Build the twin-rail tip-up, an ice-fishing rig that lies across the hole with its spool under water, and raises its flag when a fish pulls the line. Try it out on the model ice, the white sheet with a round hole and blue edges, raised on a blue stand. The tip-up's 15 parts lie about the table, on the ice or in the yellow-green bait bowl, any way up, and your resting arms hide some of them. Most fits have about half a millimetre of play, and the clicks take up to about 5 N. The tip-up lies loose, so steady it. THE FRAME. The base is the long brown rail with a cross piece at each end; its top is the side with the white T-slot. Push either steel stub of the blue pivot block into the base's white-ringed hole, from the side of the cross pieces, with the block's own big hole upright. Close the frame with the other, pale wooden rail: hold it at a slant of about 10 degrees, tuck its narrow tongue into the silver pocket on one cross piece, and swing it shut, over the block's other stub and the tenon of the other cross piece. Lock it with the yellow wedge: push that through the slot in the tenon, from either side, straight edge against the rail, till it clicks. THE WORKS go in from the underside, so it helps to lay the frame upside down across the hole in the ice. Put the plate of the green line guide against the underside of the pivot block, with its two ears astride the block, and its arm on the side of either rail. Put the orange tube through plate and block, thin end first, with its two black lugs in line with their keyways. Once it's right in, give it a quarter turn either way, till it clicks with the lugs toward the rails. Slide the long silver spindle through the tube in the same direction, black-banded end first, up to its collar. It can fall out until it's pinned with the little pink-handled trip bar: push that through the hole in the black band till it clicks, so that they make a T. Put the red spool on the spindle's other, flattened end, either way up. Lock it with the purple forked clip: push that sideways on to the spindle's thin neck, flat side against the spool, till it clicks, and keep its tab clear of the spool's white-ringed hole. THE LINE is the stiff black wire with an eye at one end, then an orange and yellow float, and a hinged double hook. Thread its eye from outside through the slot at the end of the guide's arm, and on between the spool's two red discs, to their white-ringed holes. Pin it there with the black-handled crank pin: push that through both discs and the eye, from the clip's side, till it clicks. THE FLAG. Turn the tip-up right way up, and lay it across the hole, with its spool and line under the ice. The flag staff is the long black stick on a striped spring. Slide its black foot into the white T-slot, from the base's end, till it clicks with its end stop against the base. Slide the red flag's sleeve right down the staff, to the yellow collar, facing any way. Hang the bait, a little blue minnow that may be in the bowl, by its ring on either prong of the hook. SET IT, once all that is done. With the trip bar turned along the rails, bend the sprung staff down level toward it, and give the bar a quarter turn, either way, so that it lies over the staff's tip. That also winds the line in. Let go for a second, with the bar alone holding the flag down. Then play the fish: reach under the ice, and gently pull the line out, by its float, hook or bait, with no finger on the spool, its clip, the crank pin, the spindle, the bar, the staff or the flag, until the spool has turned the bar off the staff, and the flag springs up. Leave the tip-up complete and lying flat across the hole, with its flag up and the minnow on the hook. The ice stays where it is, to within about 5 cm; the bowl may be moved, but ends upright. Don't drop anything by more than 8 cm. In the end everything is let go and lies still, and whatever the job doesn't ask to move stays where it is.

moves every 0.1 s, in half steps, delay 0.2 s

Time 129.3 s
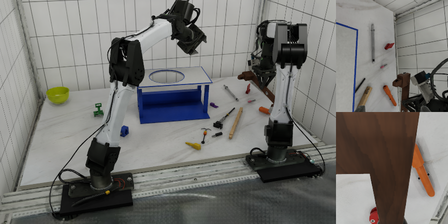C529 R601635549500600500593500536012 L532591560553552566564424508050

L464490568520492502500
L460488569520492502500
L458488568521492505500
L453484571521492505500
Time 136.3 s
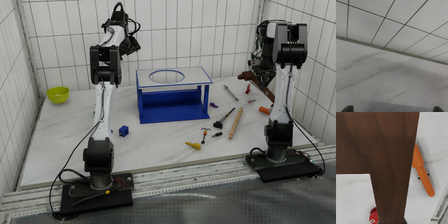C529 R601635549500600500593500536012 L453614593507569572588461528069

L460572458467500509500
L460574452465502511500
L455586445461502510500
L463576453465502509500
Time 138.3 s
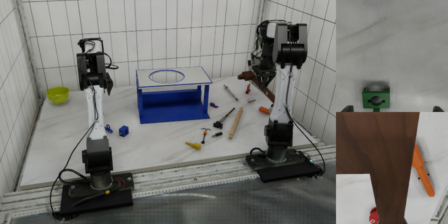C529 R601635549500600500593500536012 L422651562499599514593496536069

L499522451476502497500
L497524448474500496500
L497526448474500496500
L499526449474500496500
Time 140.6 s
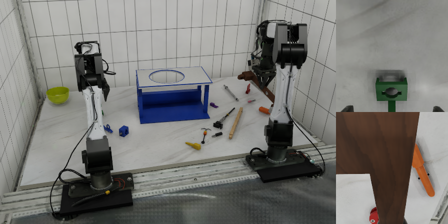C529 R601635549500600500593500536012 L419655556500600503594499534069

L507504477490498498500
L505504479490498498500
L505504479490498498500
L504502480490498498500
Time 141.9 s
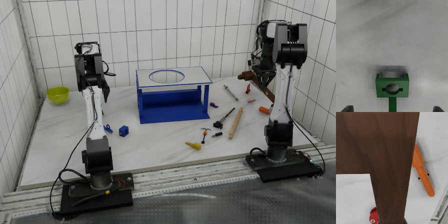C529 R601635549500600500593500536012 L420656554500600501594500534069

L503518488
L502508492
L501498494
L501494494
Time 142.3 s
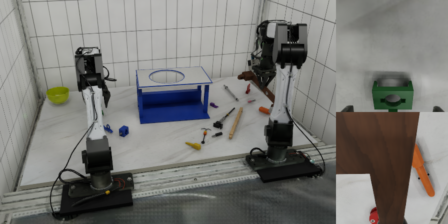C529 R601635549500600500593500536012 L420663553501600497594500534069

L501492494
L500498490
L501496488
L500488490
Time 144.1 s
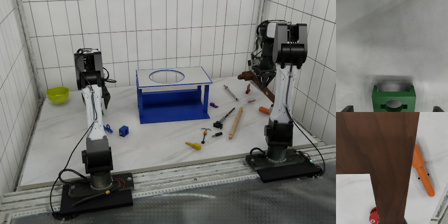C529 R601635549500600500593500536012 L420663553500600499594500534069

L501506494
L501506494
L503506495
L501506496
L501506496
L501504496
L503504497
L501506496
L501506496
L503504497
L501506496
L501506496
L503506497
L501504496
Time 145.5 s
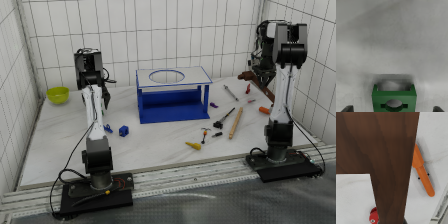C529 R601635549500600500593500536012 L420663552501600499594500534069

L501506496
L501506496
L501506496
L501506496
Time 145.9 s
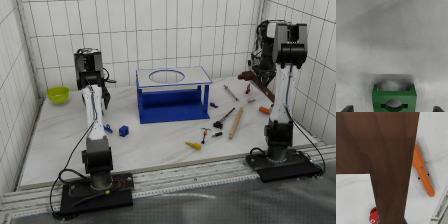C529 R601635549500600500593500536012 L420663552501600499594500534069

L503506497
L503504497
L500504498
L500504498
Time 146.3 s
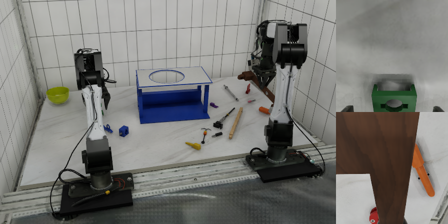C529 R601635549500600500593500536012 L420663552501600499594500534069

L502504498
L502504498
L502504498
L500510498
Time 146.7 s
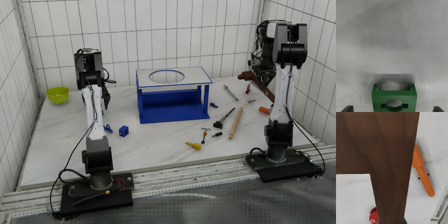C529 R601635549500600500593500536012 L420663552501600499594500534069

L500516498
L500522498
L499518504
L500516508
L498518510
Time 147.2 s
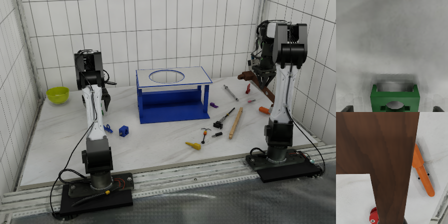C529 R601635549500600500593500536012 L420666551501600496594500534069

L498516508
L499512506
L498508508
L499508506
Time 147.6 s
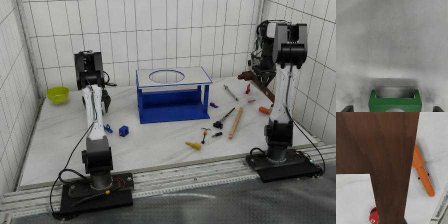C529 R601635549500600500593500536012 L420667551501600497594500534069

L499506506
L499506506
L499506506
L499506506
L499506506
L499506506
L499506506
L499506504
L499506504
L500506502
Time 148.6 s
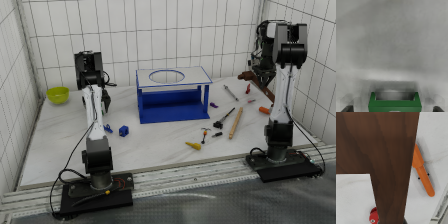C529 R601635549500600500593500536012 L420667552501600498594500534069

L500506500
L500506500
L500506500
L500506500
L502506500
L500506500
L500506500
L500506500
L500506500
L502506500
L500506500
L500506500
L502506500
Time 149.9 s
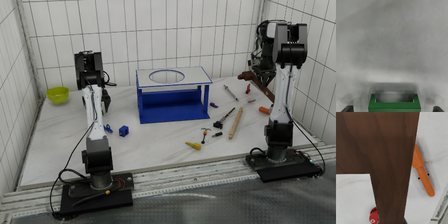C529 R601635549500600500593500536012 L420667552501600499594500534069

L500506500
L500506500
L500506500
L500506500
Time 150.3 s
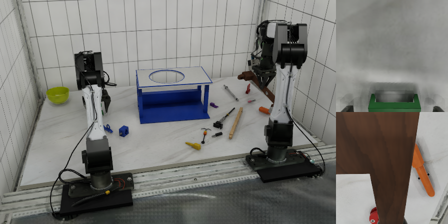C529 R601635549500600500593500536012 L420667552501600499594500534069

L500506500
L500506500
L500506500
L500506500
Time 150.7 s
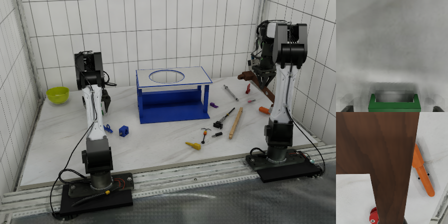C529 R601635549500600500593500536012 L420667552501600499594500534069

L500502500500500500460
L500498502500500500460
L500498502500500500460
L500498502500500500460
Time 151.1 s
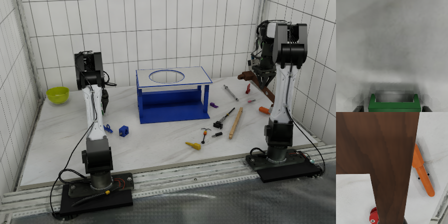C529 R601635549500600500593500536012 L420667552501600499594500534045

L500498502500500500460
L498498502500500500460
hold
hold
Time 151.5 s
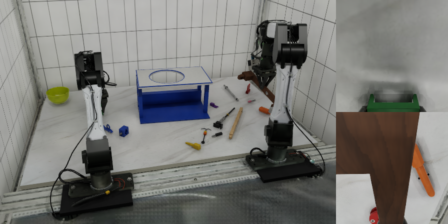C529 R601635549500600500593500536012 L420666553501600499594500534041

L501504496
L501504496
L501504496
L503480497
L503456497
L519430506505508503490
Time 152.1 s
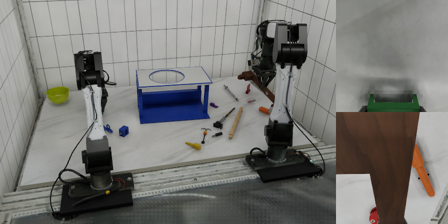C529 R601635549500600500593500536012 L419666553501600499594500535041

L537418510511514507490
L563412512518522512490
L583386521531528515490
L596362528543532518490
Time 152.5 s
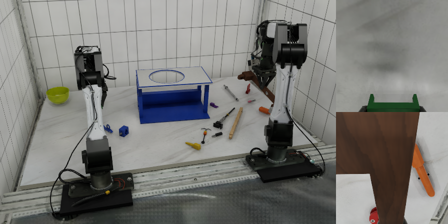C529 R601635549500600500593500536012 L421659554498600502595501532041

L593358531549534517490
L586366529551532518490
L585380523551530518490
L585382515552530516490
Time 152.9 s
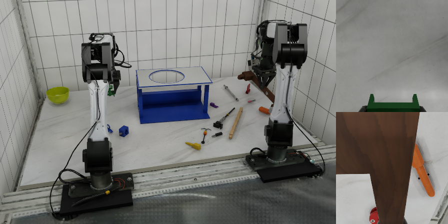C529 R601635549500600500593500536012 L438639556493597521599504516041

L586376511554530514490
L589368506557530513490
L590364500559528511490
L587364487560528507490
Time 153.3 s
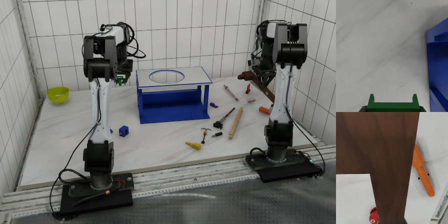C529 R601635549500600500593500536012 L452625555492591541600508503041

L584366480560526505490
L584368472561526503490
L587370468563526502490
L589402471553526500490
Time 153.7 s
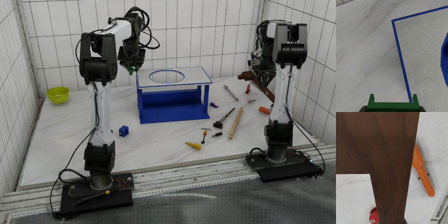C529 R601635549500600500593500536012 L464610550496580559599510493041

L589430477546524498490
L587452485540524497490
L585478488532522495490
L584490490528522494490
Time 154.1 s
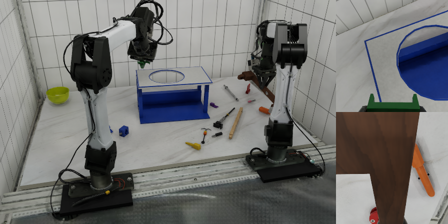C529 R601635549500600500593500536012 L480600542506567574597513480041

L584492492526520494490
L560480497524514493490
L559482495523514491490
L561490491521516490490
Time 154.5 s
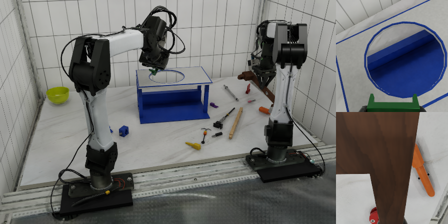C529 R601635549500600500593500536012 L493606539515565575594514470041

L573504484518518492490
L563494485518516492490
L561492483519516490490
L562498481517516489490
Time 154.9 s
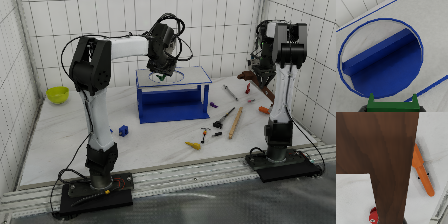C529 R601635549500600500593500536012 L501612535521564574592514462041

L569510475515518489490
L560496481517514489490
L558498478515514487490
L561504477515514487490
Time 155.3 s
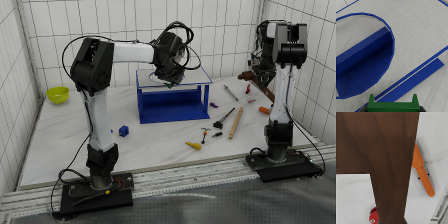C529 R601635549500600500593500536012 L509618531527564572588514455041

L567516468513516487490
L555506473513514489490
L552514479509512488490
L551524485507510487490
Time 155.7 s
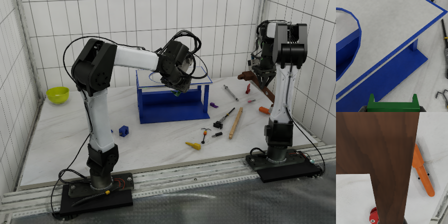C529 R601635549500600500593500536012 L517624525533564570584514448041

L556544480503512488490
L547538482503510488490
L541544491498508489490
L534546504497504487490
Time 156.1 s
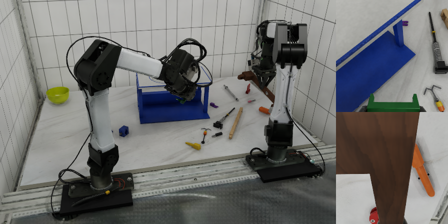C529 R601635549500600500593500536012 L522632521535565567582513444041

L535562508492502488490
L528552504494502488490
L519552508494500490490
L514552518492498488490
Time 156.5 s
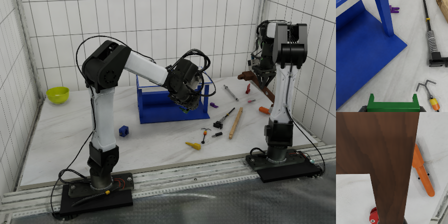C529 R601635549500600500593500536012 L524642521535570562582509443041

L512554521492496488490
L508558518492496490490
L510546512494498488490
L512536511499500487490
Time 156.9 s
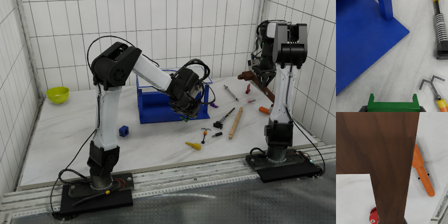C529 R601635549500600500593500536012 L524652523533574559583506445041

L512530509499500487490
L513516507502500490490
L513512505504502491490
L513510505504502491490
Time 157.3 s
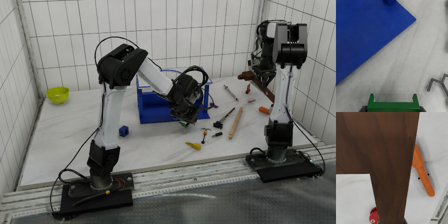C529 R601635549500600500593500536012 L523660524533576556585503447041

L511514505504502491490
L512516503504502491490
L510516502504502491490
L512514503506502491490
